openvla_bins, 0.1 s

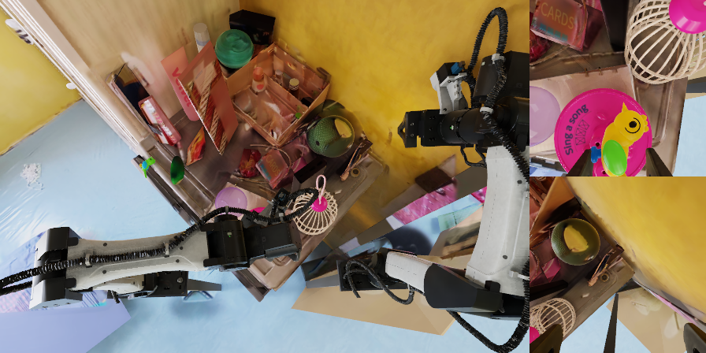R 334 -100 615, -4 -13 99, 100 -6 3, 94. L 10 122 701, 27 -5 96, 83 52 -20, 40. Camera 849, 0 -36 -93

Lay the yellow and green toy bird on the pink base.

128 128 128 128 128 128 255 128 128 128 128 128 128 0
